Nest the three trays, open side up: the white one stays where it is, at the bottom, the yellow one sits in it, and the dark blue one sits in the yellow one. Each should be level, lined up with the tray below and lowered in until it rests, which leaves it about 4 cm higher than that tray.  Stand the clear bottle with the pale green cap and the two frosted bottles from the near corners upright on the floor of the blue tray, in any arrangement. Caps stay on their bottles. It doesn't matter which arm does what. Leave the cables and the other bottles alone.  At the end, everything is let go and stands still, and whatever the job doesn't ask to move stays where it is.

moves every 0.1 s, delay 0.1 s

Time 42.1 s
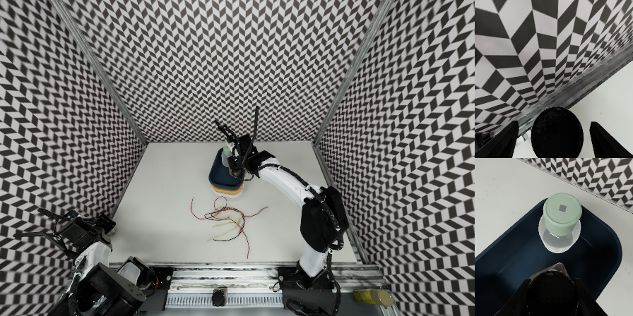C550 R495650373463571560585499553040 L351676305434559547558500582074

R500511501 L499496504501501502479
R500512500 L500498503501501501479
R500513500 L500499503500501500488
R501513500 L500500502
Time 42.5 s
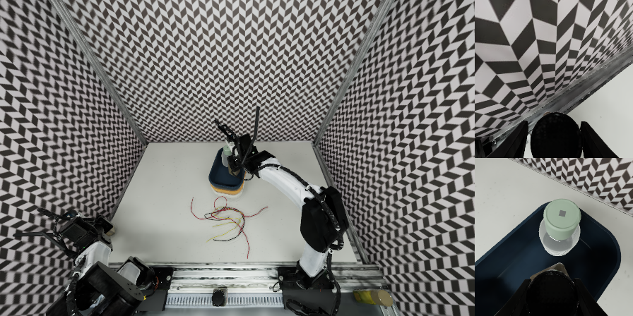C550 R495650373462570561585499553040 L350675306433558547558500582054

R501511499
R500508500 L501499502
R500504501500501500523 L500498502500501500460
R500503501500501500523 L500498501500501500460
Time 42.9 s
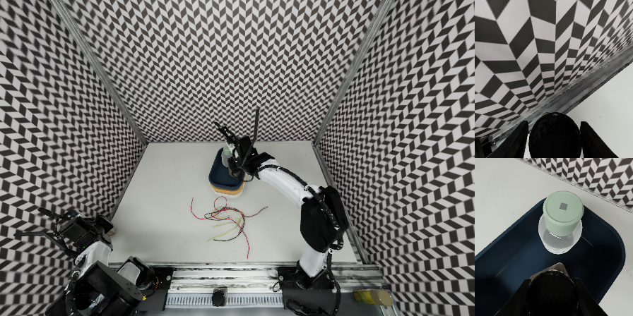C550 R495652373462571560585499553040 L350675306434558548558500581047

R500503501500501500521 L500499500500500500460
R501507498 L499498500500500500460
R502509496497500498500 L499498500500500500460
R502509496497500498500
